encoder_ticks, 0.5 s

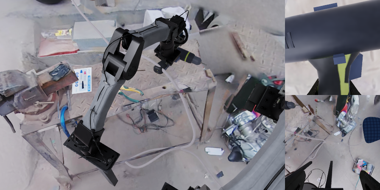R joints -14 77 97 -83 -7 -11, 275 -247 298, 47 1 -88, -2 -100 -2, 92. L joints -7 137 115 -55 0 3, 516 139 26, 23 -2 -97, -17 -98 -2, 42. Camera -104 -88 771, 45 27 -85, 51 -86 0
1890,2922,3156,1099,1969,1925,92,1968,3602,3361,1422,2043,2086,42

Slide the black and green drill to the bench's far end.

1890,2922,3156,1099,1969,1925,92,1975,3582,3319,1497,2063,2098,0
